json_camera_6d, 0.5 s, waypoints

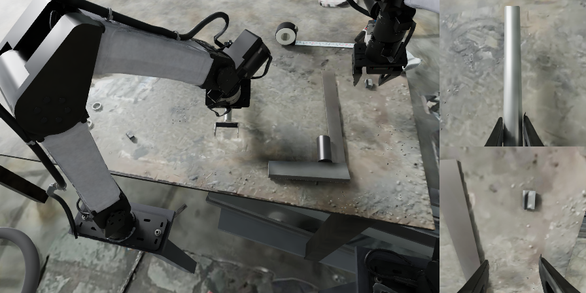R 364 -162 645, 22 44 87, 96 6 -27, 50. L 24 -124 679, 8 -4 100, 100 4 -8, 20. Camera 574, -11 -52 -85
{"right": {"position": [0.364, -0.162, 0.645], "rotation": [0.172, -0.896, 0.410, 0.961, 0.061, -0.270], "gripper": 0.050}, "left": {"position": [0.024, -0.124, 0.679], "rotation": [0.040, -0.998, -0.039, 0.996, 0.042, -0.076], "gripper": 0.020}}

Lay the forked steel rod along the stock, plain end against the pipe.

{"right": {"position": [0.405, -0.200, 0.683], "rotation": [0.151, -0.917, 0.368, 0.979, 0.087, -0.184], "gripper": 0.049}, "left": {"position": [0.038, -0.110, 0.650], "rotation": [0.308, -0.942, -0.133, 0.911, 0.332, -0.245], "gripper": 0.000}}
